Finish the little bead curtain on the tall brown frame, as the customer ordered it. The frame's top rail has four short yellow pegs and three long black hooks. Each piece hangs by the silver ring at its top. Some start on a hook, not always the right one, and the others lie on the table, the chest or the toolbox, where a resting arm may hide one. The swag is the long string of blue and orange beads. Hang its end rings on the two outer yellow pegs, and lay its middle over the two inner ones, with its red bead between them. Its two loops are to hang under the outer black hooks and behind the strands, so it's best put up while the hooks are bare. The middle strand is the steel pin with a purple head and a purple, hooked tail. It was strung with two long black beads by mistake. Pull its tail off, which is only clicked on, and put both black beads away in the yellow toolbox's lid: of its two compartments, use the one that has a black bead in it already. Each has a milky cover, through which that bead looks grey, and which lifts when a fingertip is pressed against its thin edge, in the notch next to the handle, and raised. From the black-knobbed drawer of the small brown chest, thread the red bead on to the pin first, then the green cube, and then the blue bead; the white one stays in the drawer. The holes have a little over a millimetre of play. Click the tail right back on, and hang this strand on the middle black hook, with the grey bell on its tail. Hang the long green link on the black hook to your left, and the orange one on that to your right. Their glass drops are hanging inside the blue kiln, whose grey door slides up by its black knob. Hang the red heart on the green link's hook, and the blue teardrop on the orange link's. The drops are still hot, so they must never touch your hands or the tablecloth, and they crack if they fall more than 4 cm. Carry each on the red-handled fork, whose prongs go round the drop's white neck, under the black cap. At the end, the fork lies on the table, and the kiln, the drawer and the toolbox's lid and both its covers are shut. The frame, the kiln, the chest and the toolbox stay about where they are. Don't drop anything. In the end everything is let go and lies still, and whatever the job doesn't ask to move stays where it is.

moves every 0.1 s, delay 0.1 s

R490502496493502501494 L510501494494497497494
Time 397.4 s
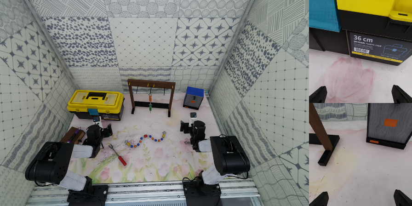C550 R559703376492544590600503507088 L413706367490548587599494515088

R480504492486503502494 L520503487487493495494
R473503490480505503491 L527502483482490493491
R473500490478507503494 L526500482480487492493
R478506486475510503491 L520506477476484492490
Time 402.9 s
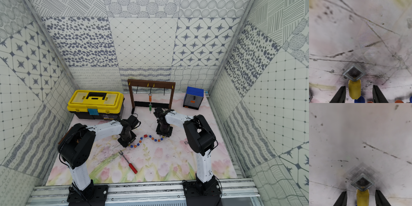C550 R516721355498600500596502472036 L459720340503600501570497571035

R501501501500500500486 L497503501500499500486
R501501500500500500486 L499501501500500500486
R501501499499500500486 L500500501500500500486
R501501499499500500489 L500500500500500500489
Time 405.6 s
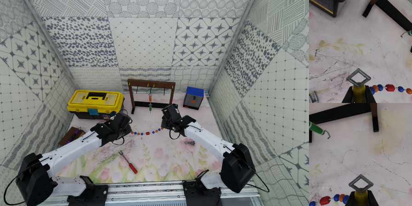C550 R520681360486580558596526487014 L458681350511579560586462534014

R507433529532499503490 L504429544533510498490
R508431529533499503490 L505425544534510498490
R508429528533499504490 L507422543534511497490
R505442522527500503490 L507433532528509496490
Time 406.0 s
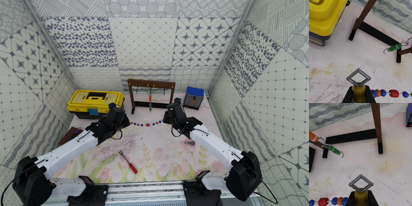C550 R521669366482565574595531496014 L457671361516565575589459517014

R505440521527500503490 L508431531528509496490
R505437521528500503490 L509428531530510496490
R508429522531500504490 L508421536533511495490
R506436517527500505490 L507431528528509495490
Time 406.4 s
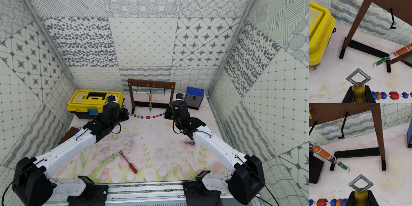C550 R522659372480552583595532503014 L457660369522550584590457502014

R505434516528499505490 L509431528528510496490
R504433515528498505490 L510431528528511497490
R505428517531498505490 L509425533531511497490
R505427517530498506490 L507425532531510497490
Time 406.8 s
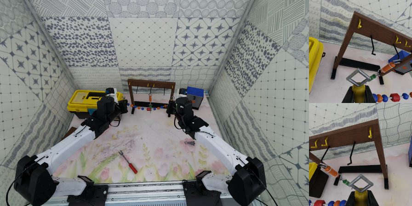C550 R524649378479536591594534509014 L457649378529535589589457487014

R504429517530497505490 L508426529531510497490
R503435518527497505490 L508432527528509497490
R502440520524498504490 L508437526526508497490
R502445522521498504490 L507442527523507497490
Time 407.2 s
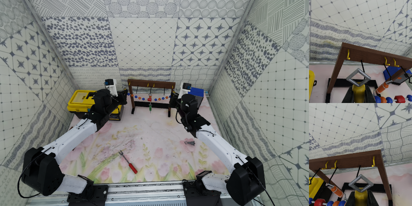C550 R526639384477519595593534516014 L458639389536519591588460474014

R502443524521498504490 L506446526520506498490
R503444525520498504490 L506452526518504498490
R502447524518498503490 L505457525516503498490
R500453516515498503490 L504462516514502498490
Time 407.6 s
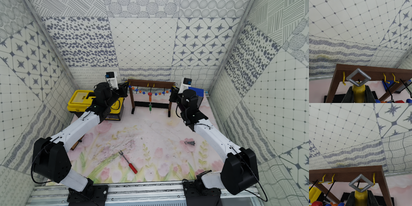C550 R527636392476513596592534518014 L459634398540511591586462467014

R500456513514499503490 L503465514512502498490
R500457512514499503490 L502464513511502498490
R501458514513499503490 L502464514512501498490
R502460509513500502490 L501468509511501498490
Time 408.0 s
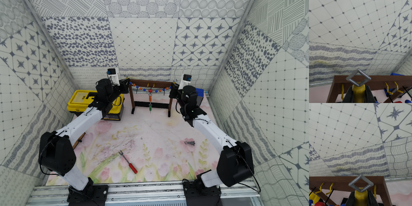C550 R527634398475511596592535520014 L460632404541508591586462465014

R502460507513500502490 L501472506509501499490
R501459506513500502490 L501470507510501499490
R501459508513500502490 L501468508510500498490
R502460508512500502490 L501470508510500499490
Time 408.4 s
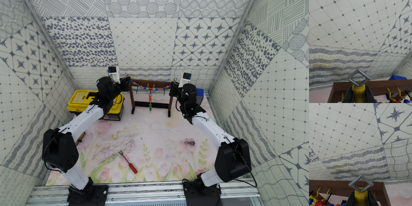C550 R528634401475510596592535520014 L461632407541508591586462464014

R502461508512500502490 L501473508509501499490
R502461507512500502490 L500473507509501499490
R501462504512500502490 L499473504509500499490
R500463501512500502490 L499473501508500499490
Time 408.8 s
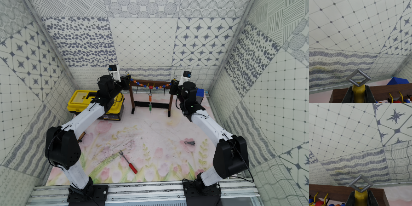C550 R528634404475510596592535520014 L461631410541507591585463464014

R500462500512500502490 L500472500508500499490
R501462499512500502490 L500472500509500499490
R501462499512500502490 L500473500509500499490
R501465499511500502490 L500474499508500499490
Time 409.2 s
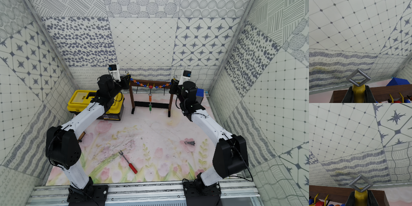C550 R528632404475508596591535521014 L461631410541507591585463464014

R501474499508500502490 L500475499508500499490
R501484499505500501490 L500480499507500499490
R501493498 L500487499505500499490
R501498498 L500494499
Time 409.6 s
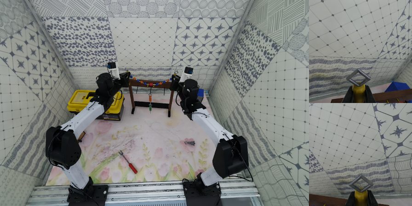C550 R528624404475500597591535524014 L461626411541502591585464462014

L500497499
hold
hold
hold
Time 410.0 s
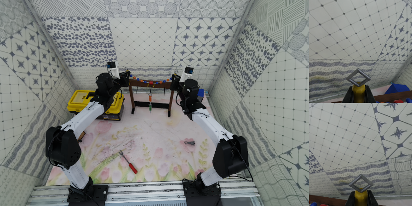C550 R528624404475499597591534524014 L461625411541500591585465461014

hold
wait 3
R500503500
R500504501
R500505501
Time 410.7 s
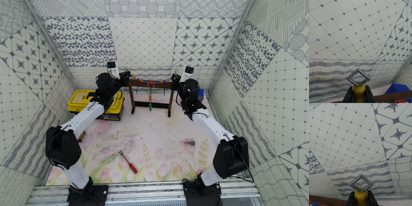C550 R528623404474498597591535524014 L461625411541500591585465461014

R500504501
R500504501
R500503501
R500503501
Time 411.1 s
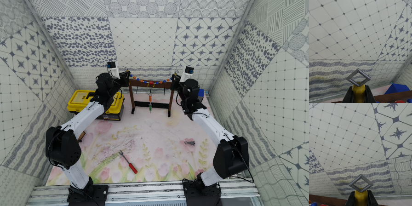C550 R528624404475499597591534524014 L461625411541500591585465461014

R500503500
R497506500 L499504499
R494510500 L498508499
R494513500 L499512499
R494513500 L500513498
R494510501 L501510498
R494508501 L502507498
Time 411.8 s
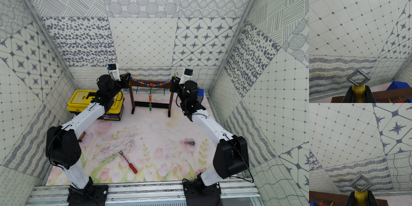C550 R528628404474502597591534523014 L461629410541502591585465462014

R493506501 L503505498
R493508502 L503506498
R493509502 L502507499
R493510502 L501508500
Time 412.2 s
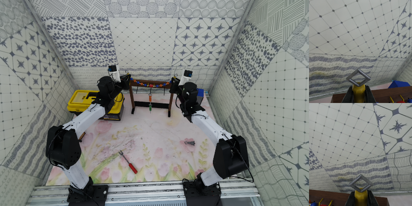C550 R528629404474501597591534524014 L461631410541501591585465462014

R494509503 L501507500
R494508503 L501505500
R494507503 L501505500
R494508503 L501505500
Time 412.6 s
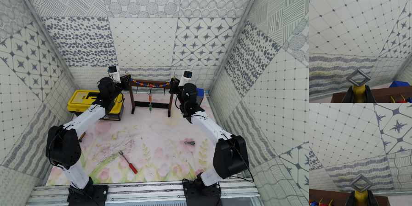C550 R527630403474500597591534525014 L461631410541500591585465461014

R495508503 L501505500
R495508504 L501506500
R496508503 L501505500
R497506503 L501503500
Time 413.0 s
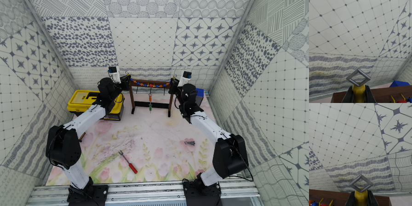C550 R526631404474499597591535525014 L461632410541500591585465461014

R499502501
hold
R500498500 L501501500
L501502500
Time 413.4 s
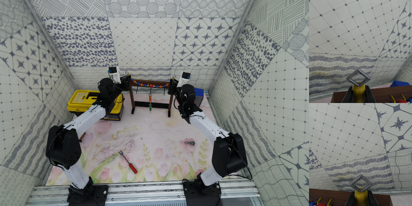C550 R526632404475500597591534524014 L461632410541500591585465461014

L501502500
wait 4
R492499495 L507501493
R483499490501500500490 L515501486
R477500485502500500490 L520500479500501499490
R477501483 L520493475
R483502482502502501490 L514487474504499497490
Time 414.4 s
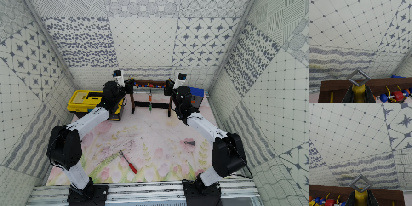C550 R519633401473500596590534526014 L468637407543504590585464461014

R486499480503503503490 L510485474504498495490
R490501478503503505490 L506492475503498494490
R493502476502502507490 L503498476501498493490
R497504478502502509490 L500504479500498491490
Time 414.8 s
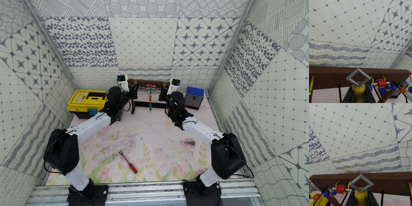C550 R512638396473501596590534525014 L473639399543503590584463461014

R499506479502502511490 L499506481500498490490
R501510484501502513490 L498508486499498488490
R502514488501502514490 L497509490499499487490
R506515493501502516490 L494511495499499486490
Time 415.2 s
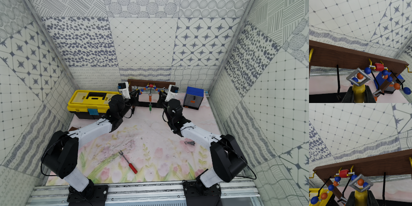C550 R510645390474501597588540524014 L475647393542504591582456463014

R507518496500501517490 L492513499498499485490
R509522498499501517490 L490516502497499485490
R511526500498500517490 L489520504496499485490
R518522501498500516490 L484521507495500486490
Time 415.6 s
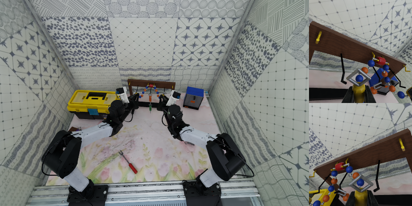C550 R511652388475498597583552522014 L473652391542500591576445465014

R523517502498500516490 L478519509494500486490
R527505505499500513490 L476508513497501489490
R524499508500498509490 L478500516499501493490
R518491512501497503490 L485494520501502498490
